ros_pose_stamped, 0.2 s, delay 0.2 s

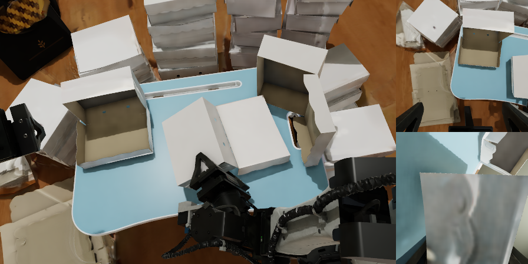R 234 -13 65, 94 10 -32, 24 47 85, 75. L 276 279 296, 45 -1 -89, 2 -100 2, 94. Camera 2 -6 697, 45 0 -89, -24 -96 -13
right_pose: {position: {x: 0.2337, y: -0.0125, z: 0.0647}, orientation: {x: 0.392, y: 0.711, z: 0.333, w: 0.479}}
right_gripper: {position: 0.0745}
left_pose: {position: {x: 0.2762, y: 0.2789, z: 0.2965}, orientation: {x: 0.973, y: 0.013, z: 0.232, w: 0.007}}
left_gripper: {position: 0.0940}

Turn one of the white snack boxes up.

right_pose: {position: {x: 0.2344, y: -0.0128, z: 0.1255}, orientation: {x: 0.398, y: 0.710, z: 0.334, w: 0.475}}
right_gripper: {position: 0.0711}
left_pose: {position: {x: 0.2761, y: 0.2789, z: 0.2965}, orientation: {x: 0.973, y: 0.013, z: 0.232, w: 0.007}}
